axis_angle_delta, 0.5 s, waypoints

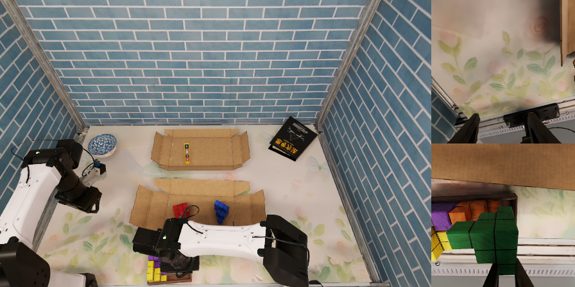R 78 28 89, 1 -1 -100, 4 -100 1, 17. L 232 326 169, 0 0 -100, -33 -94 0, 54. Camera -119 -62 895, 64 -1 -77, -1 -100 0

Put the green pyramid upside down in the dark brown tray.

right position: -0.1 -0.5 -1.0; rotation: -0.92 0.04 0.39 1.3; gripper: 1.1
left gripper: 5.5
